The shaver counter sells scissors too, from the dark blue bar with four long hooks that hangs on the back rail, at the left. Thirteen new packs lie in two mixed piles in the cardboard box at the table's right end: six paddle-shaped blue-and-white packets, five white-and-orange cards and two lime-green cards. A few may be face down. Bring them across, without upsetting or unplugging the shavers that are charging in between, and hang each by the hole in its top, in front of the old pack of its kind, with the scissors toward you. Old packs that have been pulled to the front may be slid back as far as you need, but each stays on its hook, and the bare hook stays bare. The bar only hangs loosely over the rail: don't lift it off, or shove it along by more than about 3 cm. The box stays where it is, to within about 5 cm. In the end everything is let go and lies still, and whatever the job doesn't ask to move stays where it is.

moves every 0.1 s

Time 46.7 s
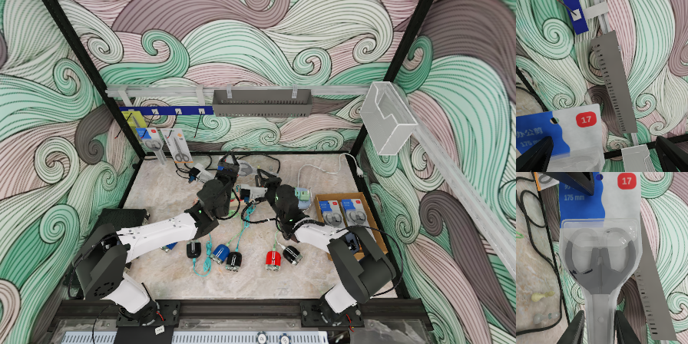C550 R501658383452500588525404514029 L476641382505496600531405495095

R492469505512501505500 L492505504498498501500
R491471505512501505500 L494506504498498502500
R490473506512500505500 L497505502
R491475506511500505500 L499504501
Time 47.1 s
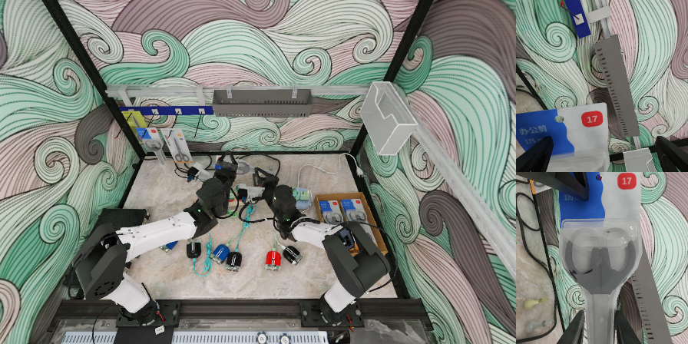C550 R499658384452497587525404510029 L474641383503497600531405496095

R494474505510501505500 L499503501
R496472503509501505500 L499502501
R497472502509501505500
R498473502508501505500
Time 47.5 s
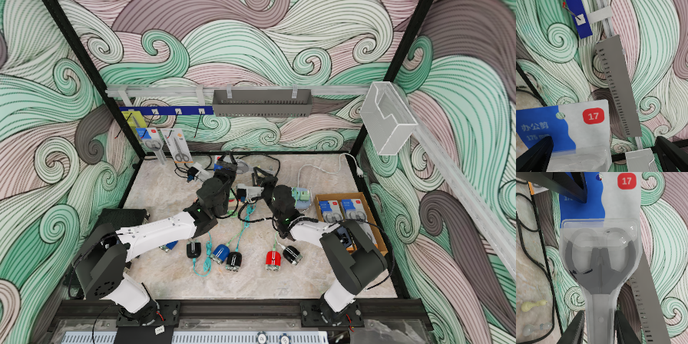C550 R498658385451495587525403508029 L474642383503498600532405497095

R498474502508501505500
R498475502507501505500
R499478502507501504500
R500487501504501503500
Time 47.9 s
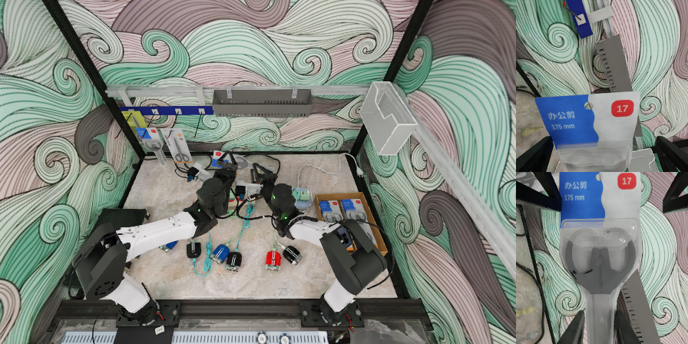C550 R497651385452488587528404502029 L474642383503498600532405497095

R500496501
hold
R500502501
hold
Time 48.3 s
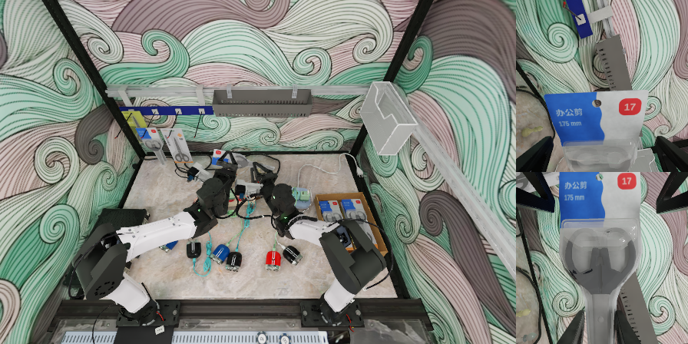C550 R497651385453487587529404501029 L474642383503498600532405497095

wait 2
L500503500499500498500
L500506500499500496500
L500506501499500496500
L500506502499499497500
L499504502
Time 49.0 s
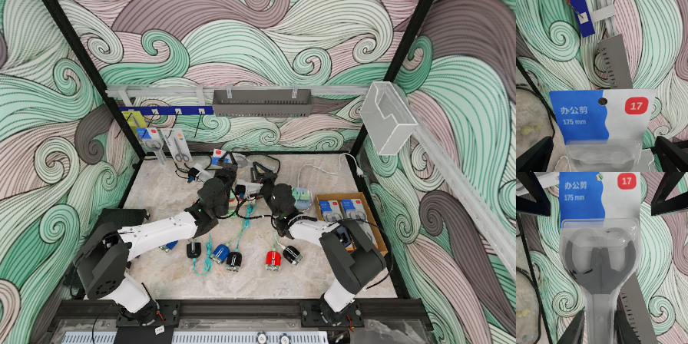C550 R497651385453487587529404501029 L474643383503498600530405498095

L499502501
hold
hold
hold
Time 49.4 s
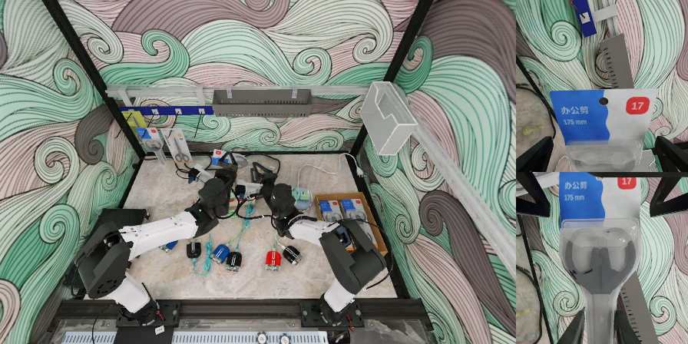C550 R497651385453487587529404502029 L474644384502499600530405498095

hold
hold
hold
hold
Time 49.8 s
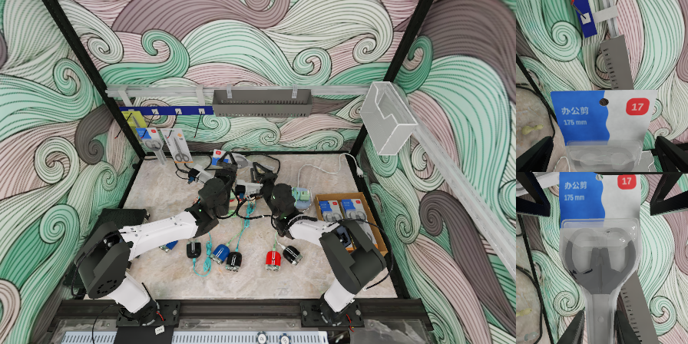C550 R497651385453488587529404502029 L474644384502499600529404498095

L500499501500500498500
L500499502500500497500
L500499504
L500499505
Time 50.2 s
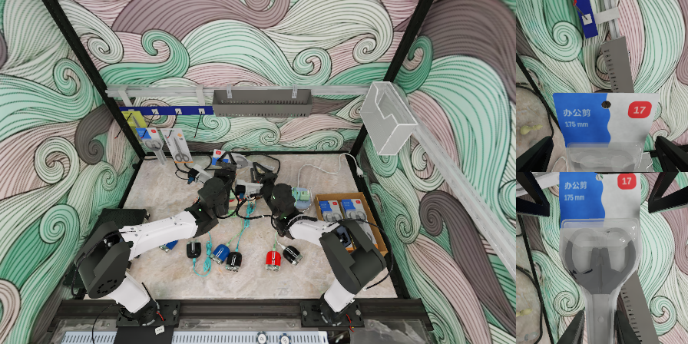C550 R497651385453488587529404502029 L474644384501499600527404499095

L501499506
L502498506501500499500
L503497506
L503497505
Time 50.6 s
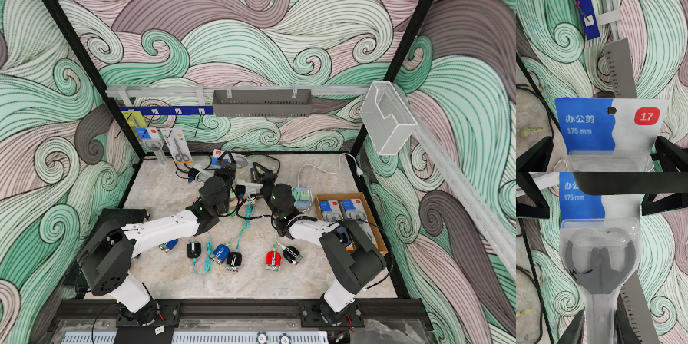C550 R497651385453488587529404502029 L473645386500499600527404499095

L503495504
L502495502
L503495501
L503496501
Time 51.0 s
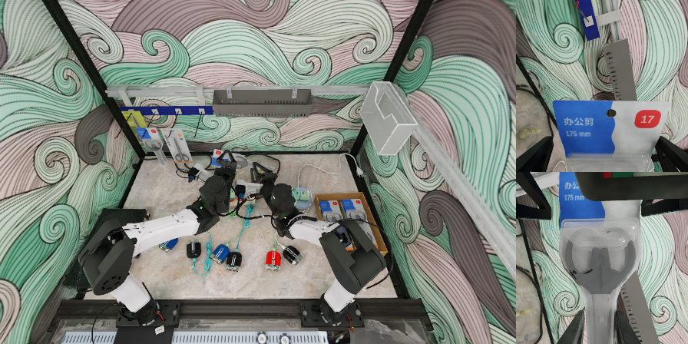C550 R497651385453488587529404502029 L473644386499499600527404499095

L502496501
L502496501
L502497500
L502499500
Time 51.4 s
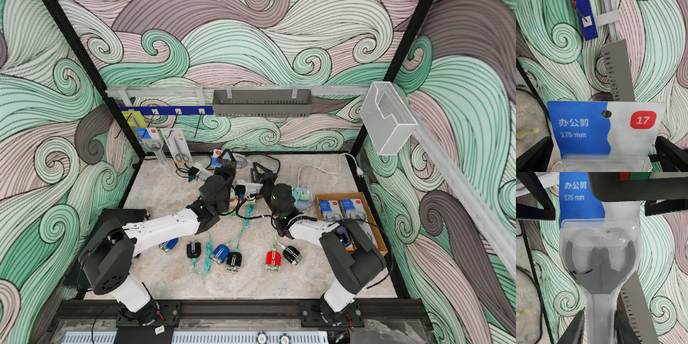C550 R497651385453488587529404502029 L473643387499498600526403498095

hold
hold
hold
hold
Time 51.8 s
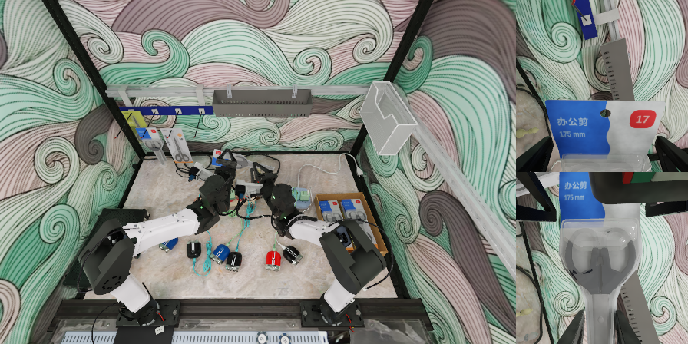C550 R497651385453488587529404502029 L474643387500498600526403498095

hold
L500500500499499500495
L500500500499499500495
L500500500499499501490
L499502499499499501490
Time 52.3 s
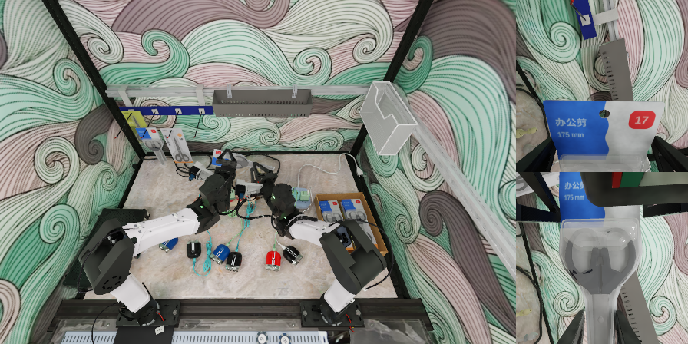C550 R497651385453487587529404502029 L474643387500498600526403498087

L499502499499499501490
L500502499500500500490
L500502500500500501495
L500502500500500501495
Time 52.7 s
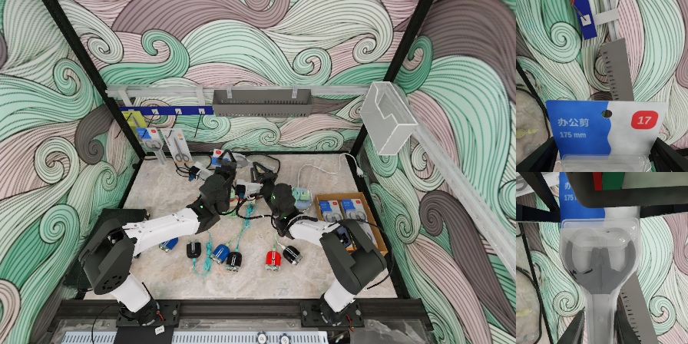C550 R497651385453487587529404502029 L474643387500498600526403498084

L500502500500500501495
L500502500500500501505
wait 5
R500501499500500500518
R500501499500500500518
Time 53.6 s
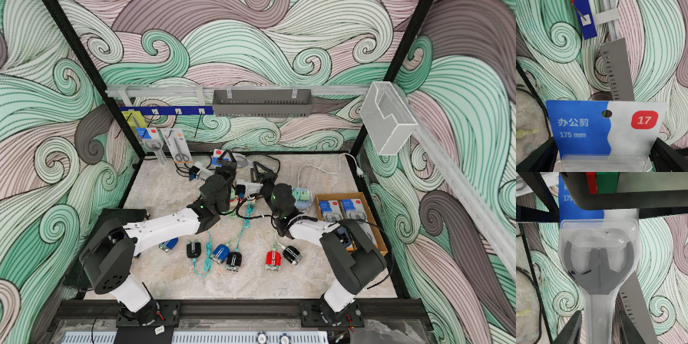C550 R497651385453487587529404501040 L474644387500498600527404498084

R507503493500500500512 L497499503
R513505487 L494494507
R524508478495501499500 L485490513500500503500
R532509474492502499500 L477488518500501506500
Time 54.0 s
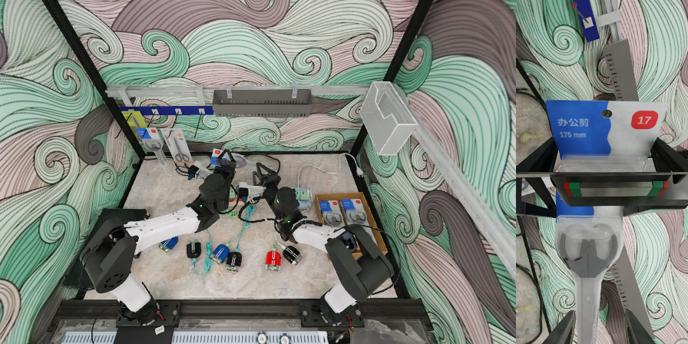C550 R500650382453486587530404501046 L472645388499499600529404499084

R528511481491502499500 L481487514500501506500
R529519487485503498500 L477482510501503509500
R531530491478504497500 L472477507502505513500
R527535493477503496500 L475475504503505512500
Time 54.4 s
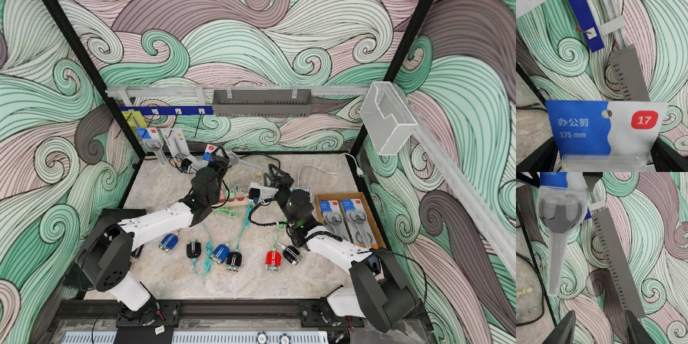C550 R512645376458490590533406505046 L463645395499502600542409502084

R529535492475504497500 L466475502503504515500
R529540492472505497500 L467479500503505518500
R525540493474505497500 L473484498502505516500
R528534492474506498500 L468482500502504517500
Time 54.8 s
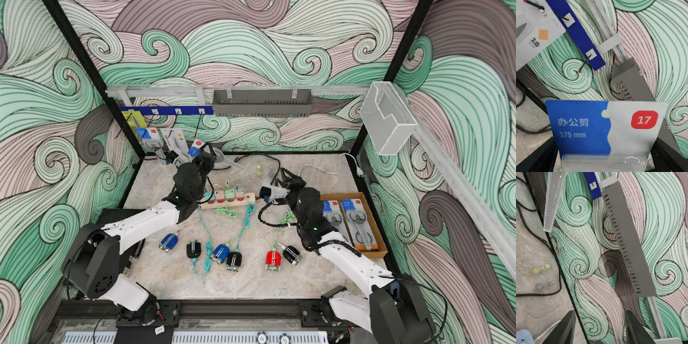C550 R520649374463505593533407518046 L452643396499501600555416501084

R530530492473507499500 L468481500502505519500
R527526493476506500500 L473482499502505516500
R528525491476507501500 L469481498502504518500
R528529489474507501500 L469482498502505519500
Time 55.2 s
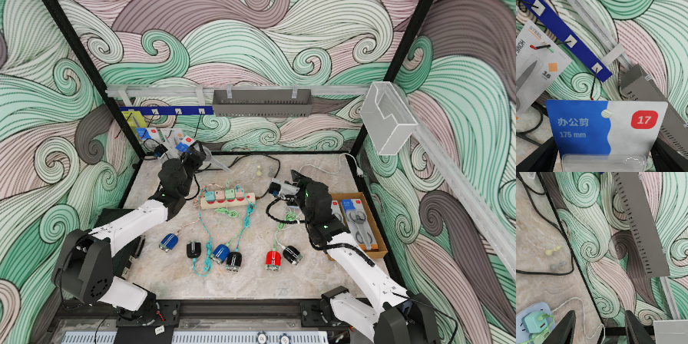C550 R531651372471522593537413533046 L440641399500502600571429501084

R525528490477507501500 L473483497502504517500
R526525488477508502500 L468482498502503518500
R528525486476509503500 L469482498502504520500
R525523488478508503500 L474482498502505517500
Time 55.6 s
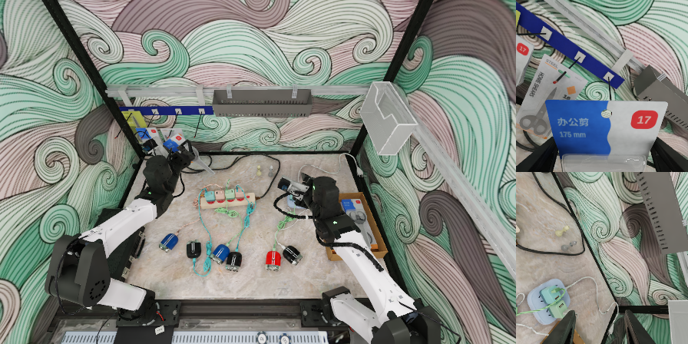C550 R538654370478536591542420542046 L430640400501503600582442501084

R526522486478509504500 L470480498503504518500
R526524484477510504500 L470478498504505519500
R523522486479509504500 L475476497504505516500
R525522486478510505500 L472478497505505518500
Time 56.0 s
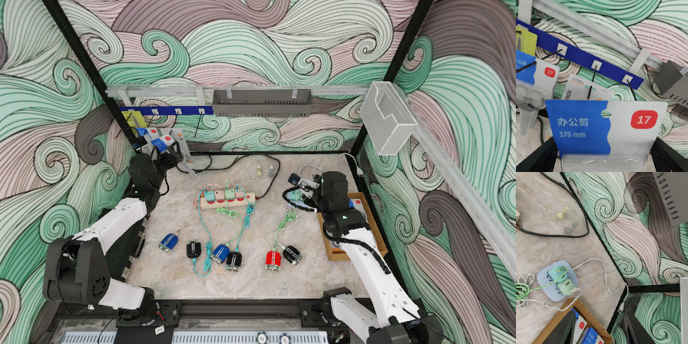C550 R548654368487549586552429548046 L417642402500507600592460503084

R528525485476512506500 L472481497506506521500
R522525487479509505500 L480479496507506517500
R521527486478509505500 L479488496507505517500
R520529484478510506500 L481498496506506518500
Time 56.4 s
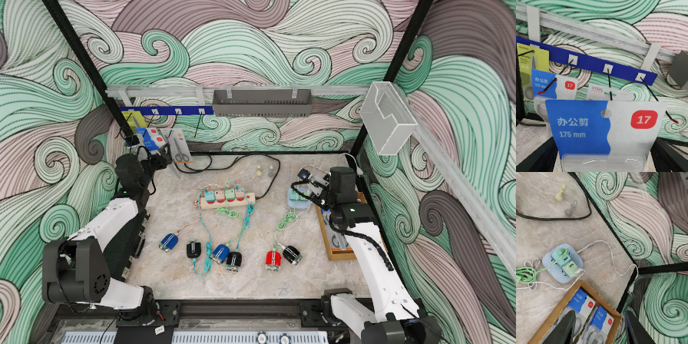C550 R556656366495560579561439551046 L407643402502507600597477500084

R519526486480509506500 L485501496506506516500
R519527485480510507500 L478508499505503514500
R519528485479511507500 L478511501506503512500
R517527486480510507500 L480509501506502510500
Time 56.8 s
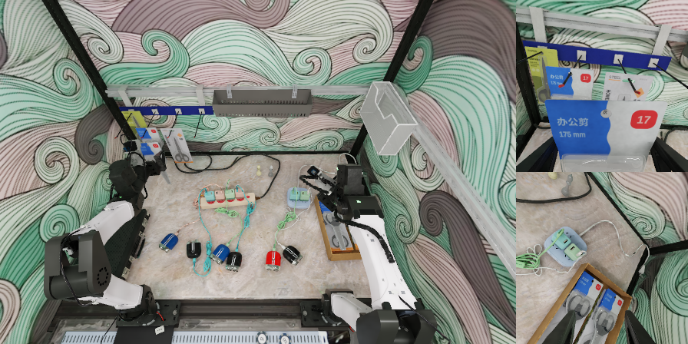C550 R564659364501570571570449550046 L399651402502508600600491499084

R519530485479512508500 L477507505506500508500
R522532483478514510500 L478501510507500506500
R526533482476517511500 L481494516508500504500
R526533481476518512500 L484488519507500502500
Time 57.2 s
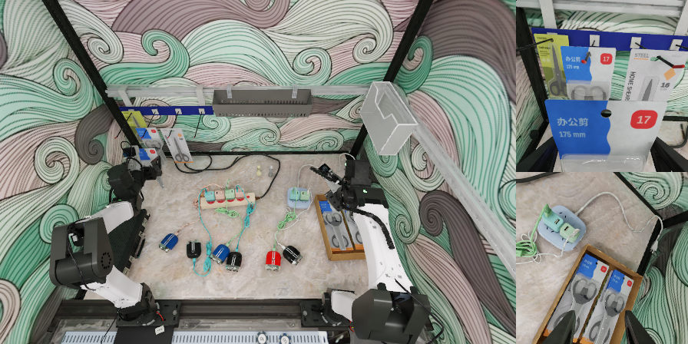C550 R573665362506581559581462544046 L391661405500511599600496501084

R525533480476518512500 L491477517508500501500
R524533478476518513500 L494468514510501501500
R523532478476518513500 L496469507510501501500
R522532478476519514500 L497474505508501501500
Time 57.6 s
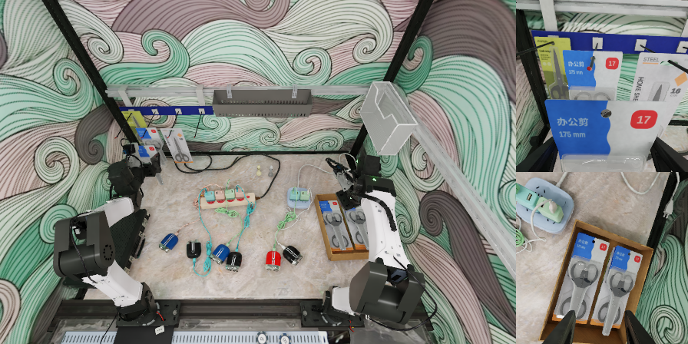C550 R583671360508590543592476531046 L390659408500509600600497500084

R511525480481513511500 L498478503507500500500
R509523480483512511500 L499478502507500500500
R507521480484511511500 L499478502507500500500
R510521482484511511500 L499478502507500500500
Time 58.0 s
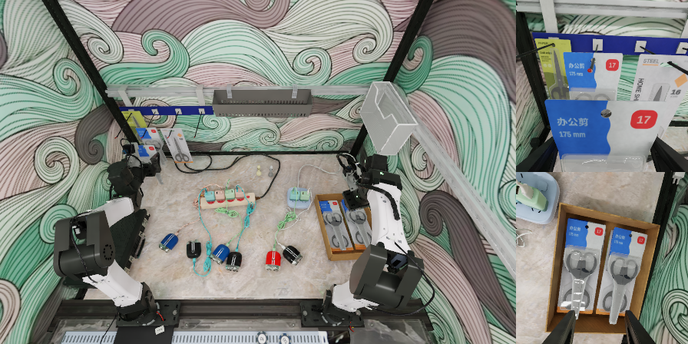C550 R588674358507594533597485521046 L390659408500508600600497500084

R505519484486508509500 L499480502506501500500
R501518484486506509500 L499484501504501500500
R500515484488506509500 L499491500
R502515485488506509500 L500497499
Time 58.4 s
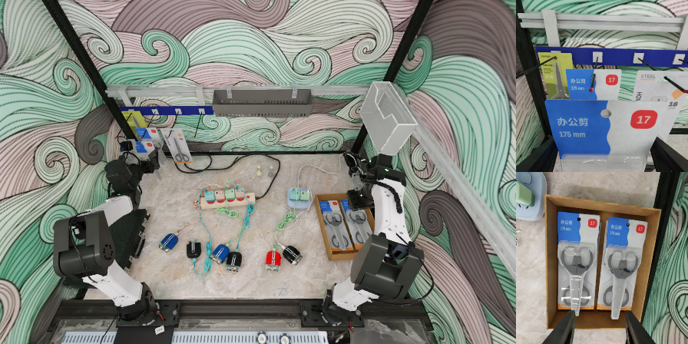C550 R592677357506596526599491513046 L389654409500503600600498500084

R502516484488506509500
R500516485488505508500
R499515485488505508500
R499515485488505508500
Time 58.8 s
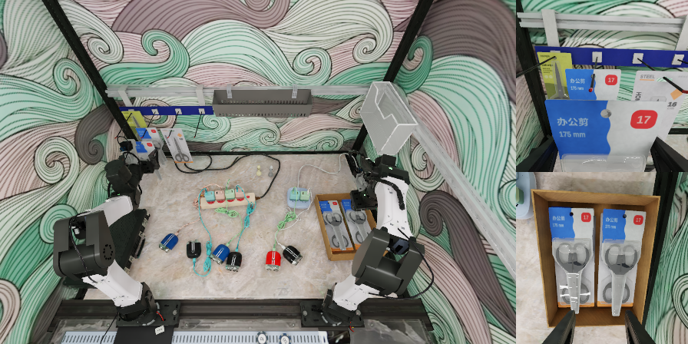C550 R595679356504598521600494507046 L389654409501503600600497499084

R497513486489503508500
R495512486490502507500
R493511487492500506500
R492510487492500506500
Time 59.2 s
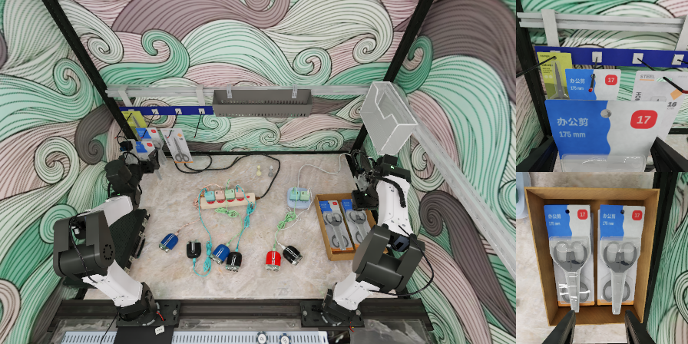C550 R596679356503598519600496505046 L389654409501503600600497499084

R492510488492500506500
R492510488492500506500
R494509489493500505500
R495506492495500503500
R497503495497500502500
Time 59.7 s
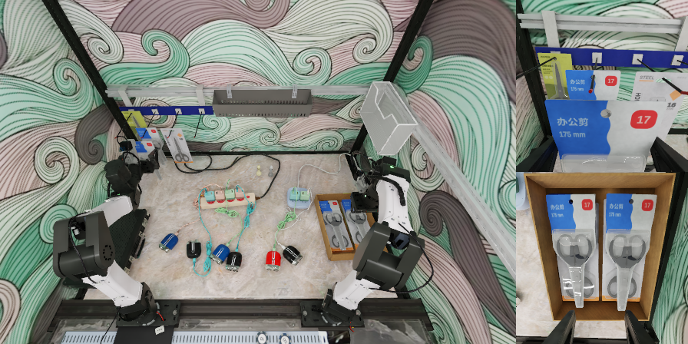C550 R594681354499599514600500505046 L390654409501503600600497499084

R498502497
hold
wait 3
R503504500502500500500 L498501502
R505508499504500500500 L497501505
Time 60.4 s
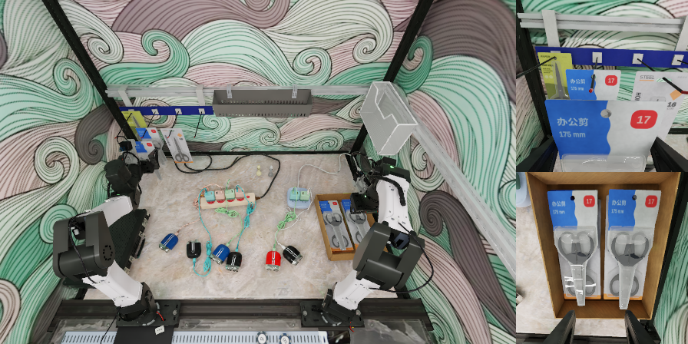C550 R594682353498599512600502504046 L389654409501503600600497500084

R511518497509500500500 L494501510501499500500
R516524497515500498500 L493501515
R521526499522500496500 L493504518
R523522506526499494500 L493510517
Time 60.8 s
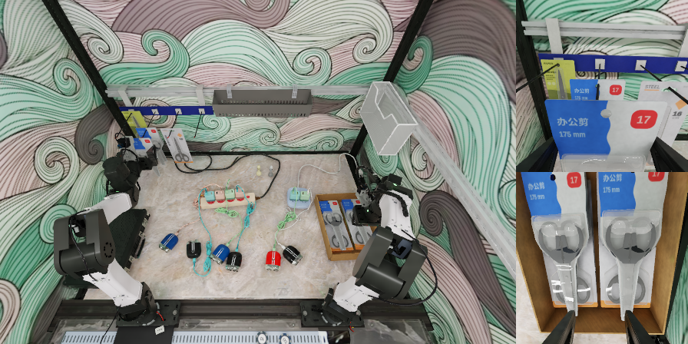C550 R598694346496598519600505499046 L388651412500501600600498500084

R520512513523497493500 L495512513
R519508517521496492500 L496511511
R517506517519496492500 L498509510
R515507511517497492500 L498509510
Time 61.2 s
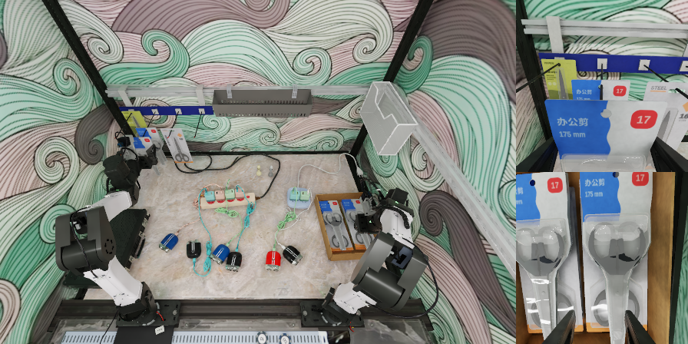C550 R602701347498594533600502499046 L387652413499501600600498501084

R513505510515497493500 L498510509
R511501511513497493500 L498510509
R509499511512497494500 L498510509
R508499509510497494500 L498511509
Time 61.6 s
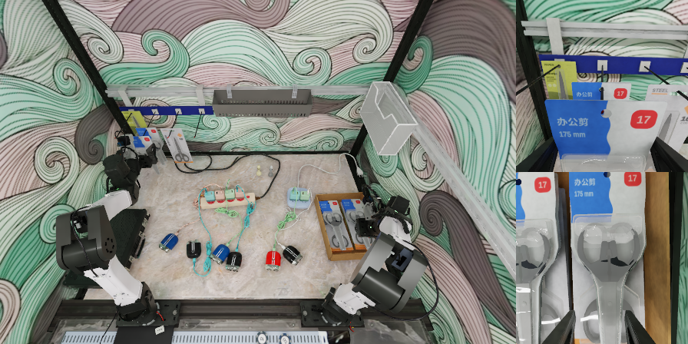C550 R604705347500592540600500500046 L386651414500500600600498500084

R506499507508498495500 L498512509
R506499506507498495500 L498513509
R505499506507498496500 L498512509
R504499505506498496500 L498512509
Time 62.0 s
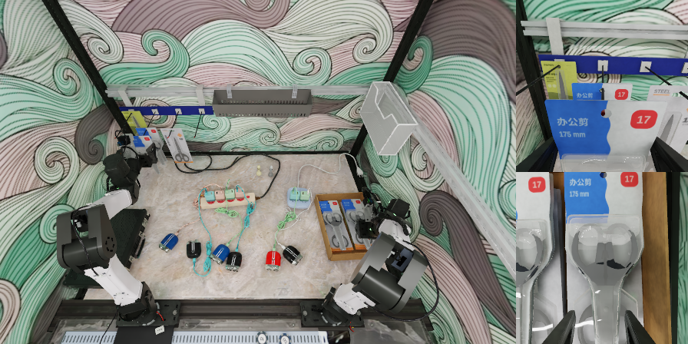C550 R605707348501590543600498500046 L386651415500500600600498500084

R503498505505498496500 L498512509
R502496505504498497500 L499512508
R502496505504498497500 L499512507
R501496504503498497500 L499512507
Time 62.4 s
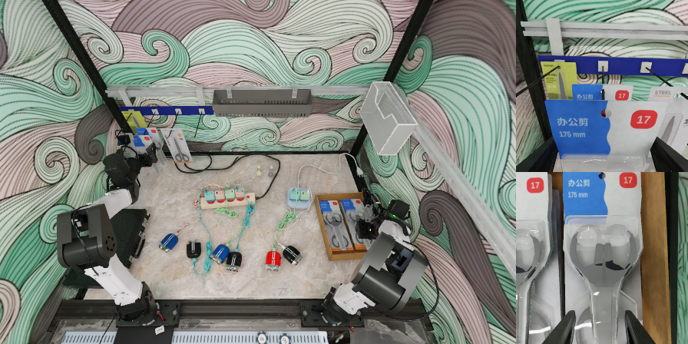C550 R606707348502590544600498500046 L386651415500500600600498500084

R501496504503498497500 L499512507
R501496503503498498500 L499511505
R500496502502499498500 L500508503
R500496502 L500502501
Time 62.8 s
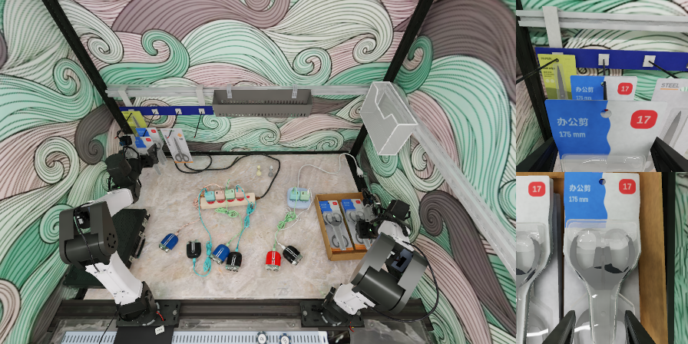C550 R606706349503589546600496501046 L386655417500502600600497500084

R500498501
hold
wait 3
R501503499 L500499501
R501505500499500502500 L500499502
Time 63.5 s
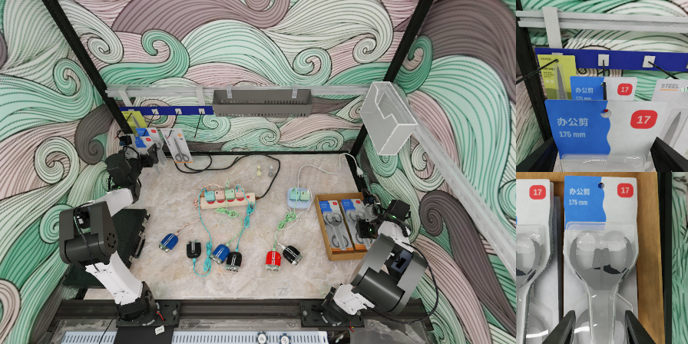C550 R606706349504588546600495501046 L386654417500502600600497500084

R502507500498500502500 L501500503
R501508501497500502500 L501501503
R501509501497500503500 L502502503
R502508501498500502500 L502502504
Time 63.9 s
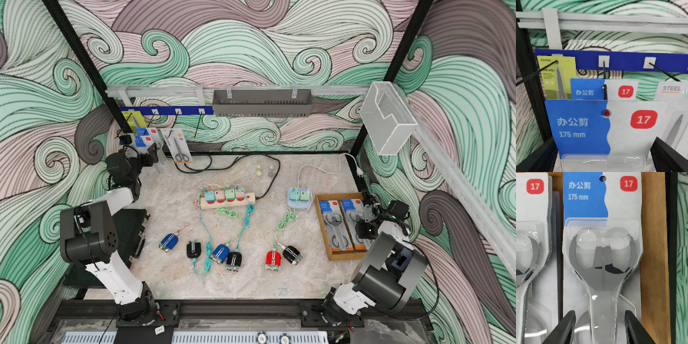C550 R606708349502589545600497502046 L386654418500502600600497500084

R502505502 L503502504
R502503502 L503502504
R502502502 L503502502
R502502502 L502501501
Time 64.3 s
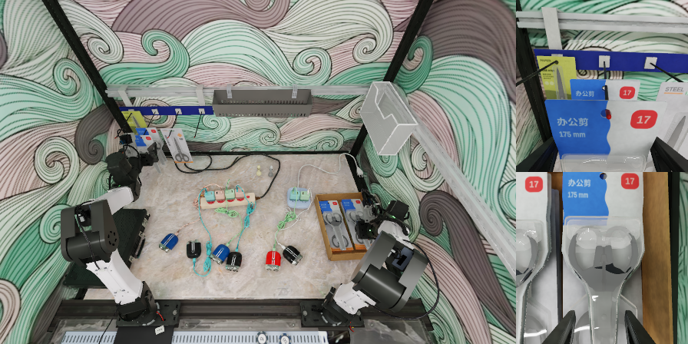C550 R606708349502590545600497502046 L385654419500502600600497500084

R502502502 L502501501
R502502502 L502501501
R502502502 L502501501
R503500502 L503502501
R503498502 L503502501
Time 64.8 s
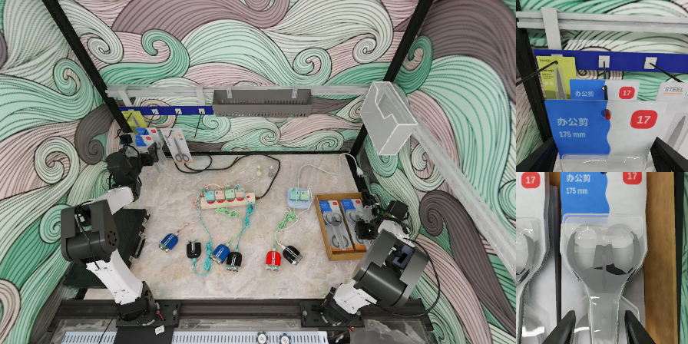C550 R606709349501590544600498502046 L385654419500502600600498500084

R502497502 L502501500
hold
hold
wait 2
R499501499499500501495 L500502502
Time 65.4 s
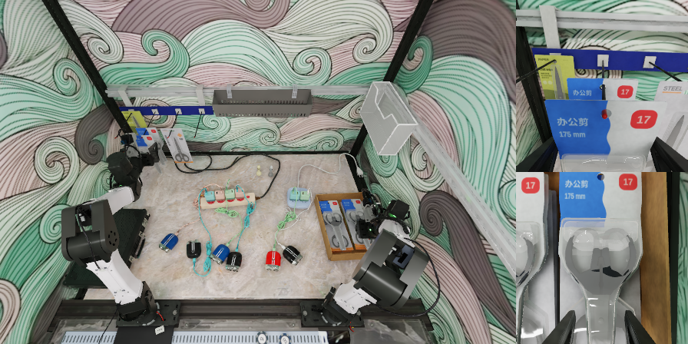C550 R606708349502590544600497502046 L386655419500502600600497500084

R500501499499500501495 L500503504
R500501499499500500490 L500505513
R499501499499500500490 L500505520501501500500
R499501499499500500490 L500502523502502500500
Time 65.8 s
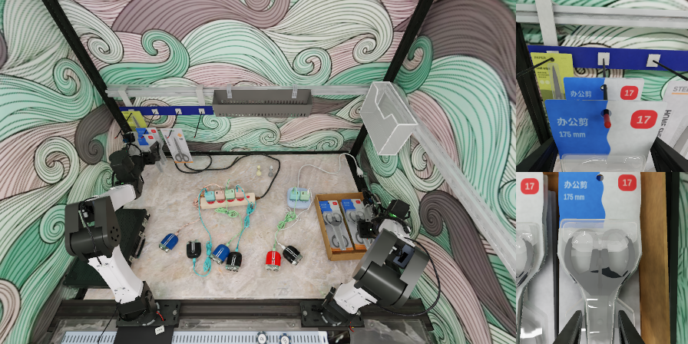C550 R607709350501590544600498502032 L386656423500502600600497500084

R499501499499500500490 L500501520
R499501499500500500490 L501499516503501501500
R499501499500500500490 L502499513
R499501499500500500495 L503500511
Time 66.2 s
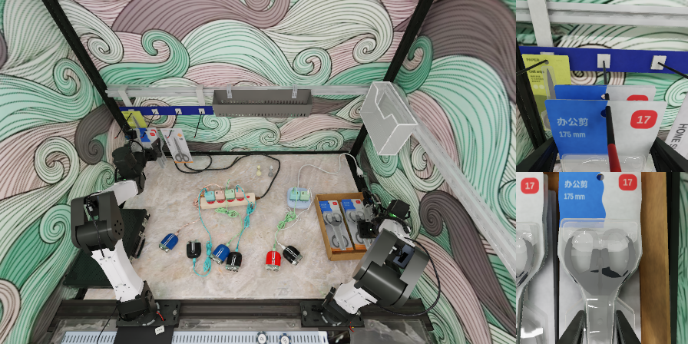C550 R607709350501590544600498502029 L386657429501501600600498499084

R499500499500500500495 L501499510
R499500499500500500495 L500499510502501501500
R499501499500500500505 L500499510
L501499509
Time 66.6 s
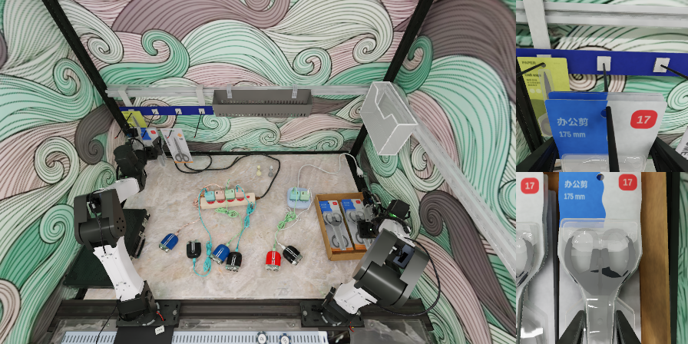C550 R607709350501590544600498502029 L385657431501500600600498499084

L502500505
L502500503
L502500501
L502500501
L502500501
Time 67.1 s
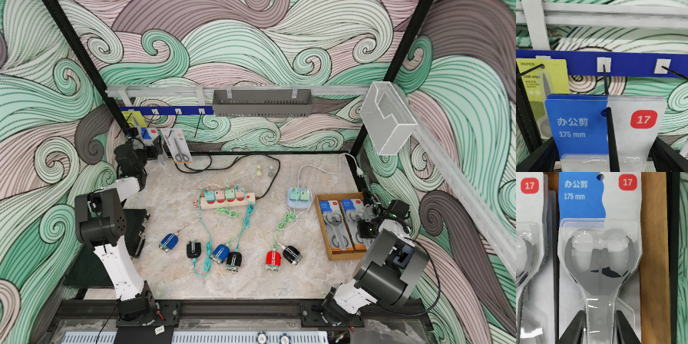C550 R607709350501590544600498502029 L385657432501499600600498499084

L502500501
L502500501
hold
hold
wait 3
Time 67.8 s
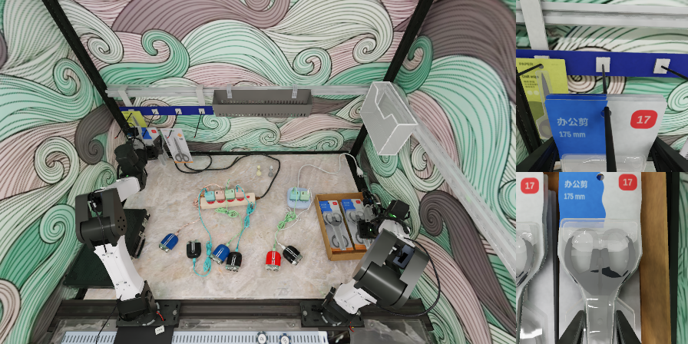C550 R607709350502589545600497502029 L386657433501499600600498499084

R499494499 L499500500501500500514
R499489499 L500500500501500500512
R498474500500499499500 L499500491501500500509
R498460502501498498500 L499501483
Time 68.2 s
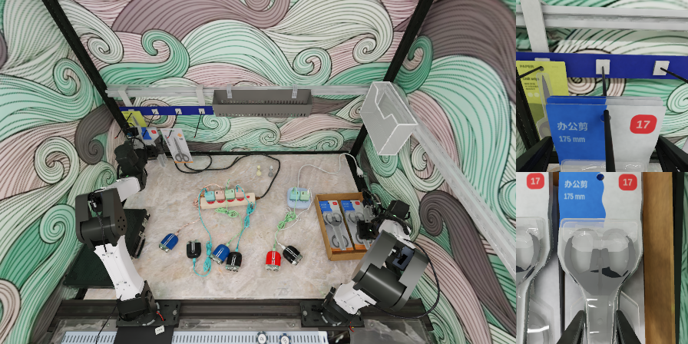C550 R605707348500590543600499502029 L386657432501498600600498499095

R501461505502499497500 L500503483
R500456508505496493500 L499499470
R495456508506494491500 L499487459
R494456508506493490500 L499482455503500500500
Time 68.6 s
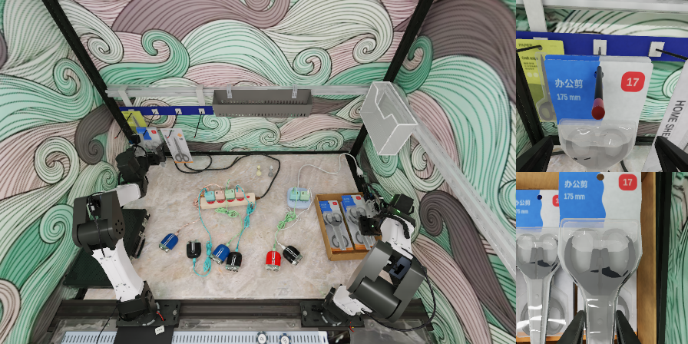C550 R603697348501589545600496505029 L388662425502503600600497498095

R494451511508492488500 L502477454505500499500
R493450512509490486500 L504481453504499497500
R492454511509490485500 L507488454502500495500
R491453512509490485500 L515488458502499491500
